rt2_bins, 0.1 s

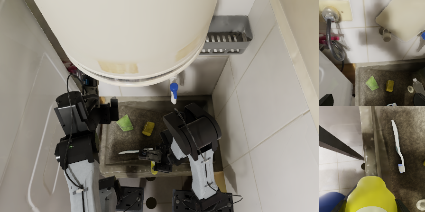R 160 20 137, -1 49 -87, 100 -2 -2, 57. L 273 201 478, 83 0 -56, 1 -100 1, 92. Camera -42 4 1097, 44 1 -90, 6 -100 1

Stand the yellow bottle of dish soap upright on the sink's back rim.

0 130 129 127 128 122 128 129 128 128 128 128 128 128 0
